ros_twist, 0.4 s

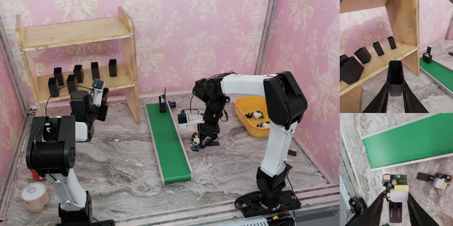R 235 -135 108, -9 29 -95, 97 -19 -14, 49. L 413 216 224, 94 -32 -13, -34 -90 -26, 28. Camera -587 152 852, 80 -16 -58, -20 -98 0

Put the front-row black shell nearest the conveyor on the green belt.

right_twist: {linear: {x: 0.032, y: 0.072, z: 0.058}, angular: {x: -0.12, y: 0.21, z: -0.68}}
right_gripper: {position: 0.043}
left_twist: {linear: {x: -0.038, y: -0.100, z: -0.064}, angular: {x: 0.45, y: -0.28, z: -0.46}}
left_gripper: {position: 0.022}
